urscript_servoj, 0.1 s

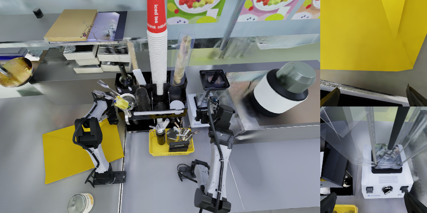R joints -20 53 66 -49 -14 -11, 278 -322 318, 83 -2 -56, -2 -100 1, 92. L joints 1 118 90 -60 -1 -110, 397 276 64, 5 3 -100, 93 36 6, 91. Camera -85 -48 974, 53 -3 -85, -6 -100 -1
servoj([-0.3433, 0.9297, 1.1512, -0.8508, -0.2530, -0.1881]) # right
rq_move(0) # right
servoj([0.0117, 2.0546, 1.5682, -1.0454, -0.0142, -1.9231]) # left
rq_move(2) # left

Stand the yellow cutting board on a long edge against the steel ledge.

servoj([-0.0190, 2.1097, 1.5296, -0.9941, 0.0527, -1.9040]) # left
